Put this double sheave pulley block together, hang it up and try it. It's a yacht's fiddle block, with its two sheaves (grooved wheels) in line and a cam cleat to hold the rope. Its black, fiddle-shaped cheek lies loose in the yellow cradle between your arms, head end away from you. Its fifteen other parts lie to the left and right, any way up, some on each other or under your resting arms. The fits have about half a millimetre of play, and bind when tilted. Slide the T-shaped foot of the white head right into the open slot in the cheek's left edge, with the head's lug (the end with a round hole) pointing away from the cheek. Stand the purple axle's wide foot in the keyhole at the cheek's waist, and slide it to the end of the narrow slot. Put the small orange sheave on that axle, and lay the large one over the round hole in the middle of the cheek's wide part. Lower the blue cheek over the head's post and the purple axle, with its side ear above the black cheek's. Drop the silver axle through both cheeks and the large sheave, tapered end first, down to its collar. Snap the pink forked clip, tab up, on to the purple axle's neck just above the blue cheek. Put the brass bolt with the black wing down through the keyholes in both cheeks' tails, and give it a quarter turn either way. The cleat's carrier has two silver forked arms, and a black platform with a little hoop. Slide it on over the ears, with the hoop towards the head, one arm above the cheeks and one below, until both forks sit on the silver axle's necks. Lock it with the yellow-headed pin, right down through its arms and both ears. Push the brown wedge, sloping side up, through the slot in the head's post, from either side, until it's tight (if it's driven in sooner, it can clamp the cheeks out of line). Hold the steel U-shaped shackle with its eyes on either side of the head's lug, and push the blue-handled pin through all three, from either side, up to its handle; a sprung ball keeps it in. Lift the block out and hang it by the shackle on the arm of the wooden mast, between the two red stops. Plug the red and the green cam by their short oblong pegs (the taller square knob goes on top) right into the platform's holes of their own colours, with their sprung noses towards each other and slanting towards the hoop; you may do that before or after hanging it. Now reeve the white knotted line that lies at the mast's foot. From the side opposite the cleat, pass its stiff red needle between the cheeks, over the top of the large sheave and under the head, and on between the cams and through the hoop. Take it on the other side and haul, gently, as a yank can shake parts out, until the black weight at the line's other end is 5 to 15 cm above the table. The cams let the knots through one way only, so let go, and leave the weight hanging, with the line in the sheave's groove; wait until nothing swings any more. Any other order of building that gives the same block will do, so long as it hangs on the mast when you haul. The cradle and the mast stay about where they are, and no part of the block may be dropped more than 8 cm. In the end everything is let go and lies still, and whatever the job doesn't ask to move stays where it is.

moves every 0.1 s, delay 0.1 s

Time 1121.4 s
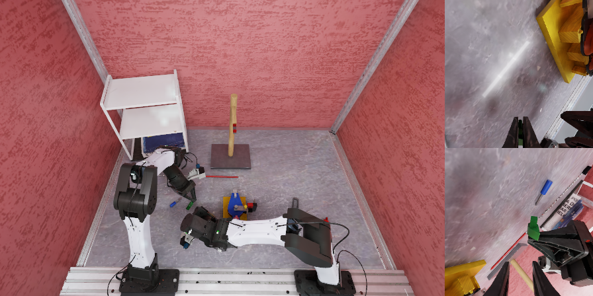C550 R480710339470561573432433528026 L475717352548580465557441443005

L518490502499506489496
L519491502499506489496
L518491502499505490496
L516491501499504491496
L514491501499504492496
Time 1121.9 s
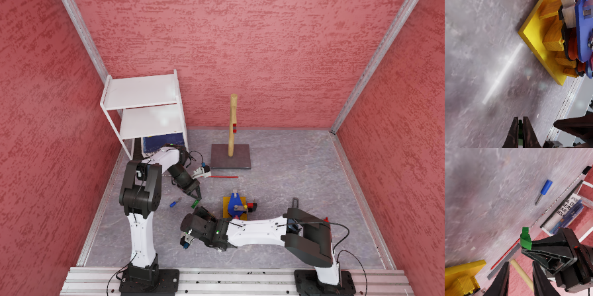C550 R480710339470561573432433528026 L480716353552577462549437439005

L514491501499504492496
L514492501499504492496
L512492501499503492496
L509492500498502494496
L506492500498501495496
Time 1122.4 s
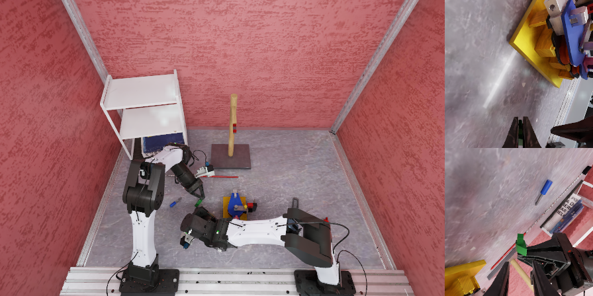C550 R480710339470561573432433528026 L483716354554574461543435437005

L505492499498500495496
L505493499498500495496
L505493499498500496496
L504494500498500497496
L502496500
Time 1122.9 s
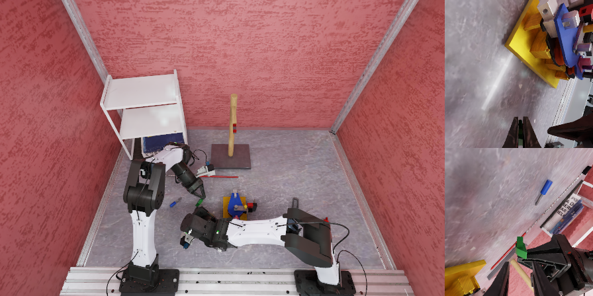C550 R480710339470561573432433528026 L484714354556572460541434438005

L501498499
hold
hold
hold
hold
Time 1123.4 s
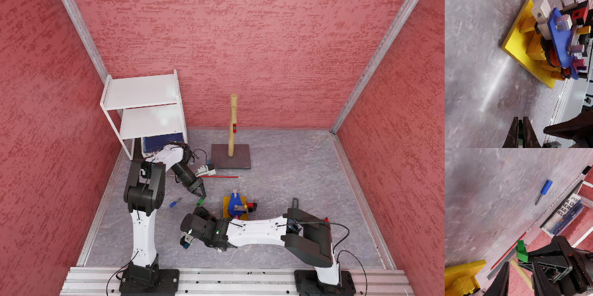C550 R480710339470561573432433528026 L485714354557571459540432438005

R500503506500501500500
R499506512501502500500
R497509514501502500505
R495513516502501499505
R496516512
R496521510
R496521508
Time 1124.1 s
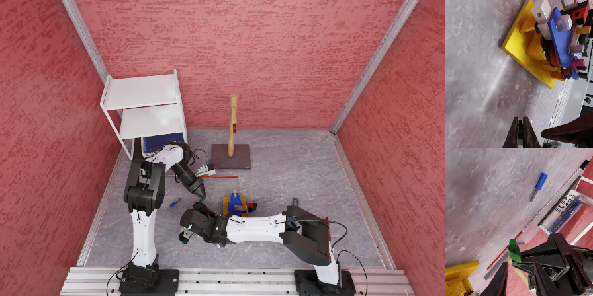C550 R479710343470560575433432528030 L485714354557571459540432438005

R495520509
R495520509
R495520509
R495520509
R496519507
